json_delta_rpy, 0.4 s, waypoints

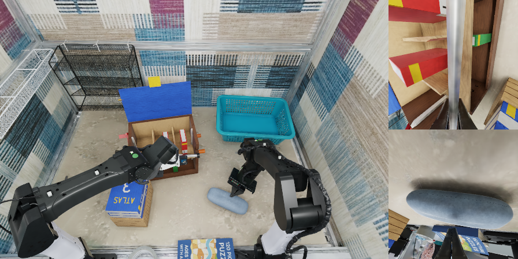R 218 -217 66, -25 38 -89, -52 -83 -21, 0. L 311 71 187, 66 5 -75, -75 -4 -66, 10. Camera -115 -61 876, 63 -1 -78, -2 -100 0

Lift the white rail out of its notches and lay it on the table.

{"right": {"position": {"x": -0.1, "y": 0.3, "z": -0.2}}, "left": {"position": {"x": 17.3, "y": 12.2, "z": 0.1}, "rotation": {"roll": -0.8, "pitch": -0.5, "yaw": -4.6}, "grip": 0.00}}
